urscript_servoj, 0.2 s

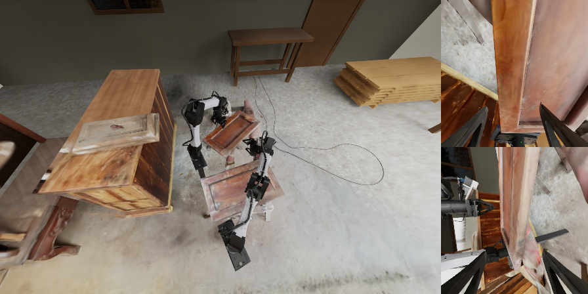R joints 40 156 142 -41 -58 35, 371 193 835, -31 85 -42, 23 -36 -90, 85. L joints 32 100 77 -67 6 6, 276 463 835, 5 -7 -100, 43 -90 9, 79. Camera -45 -250 1667, 23 51 -83, 91 -42 0
servoj([0.7053, 2.7181, 2.4826, -0.7139, -1.0053, 0.6121]) # right
rq_move(20) # right
servoj([0.5542, 1.7433, 1.3401, -1.1660, 0.1001, 0.1077]) # left
rq_move(36) # left

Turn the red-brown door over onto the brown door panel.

rq_move(18) # right
servoj([0.5670, 1.7447, 1.3355, -1.1464, 0.1195, 0.1027]) # left
rq_move(32) # left
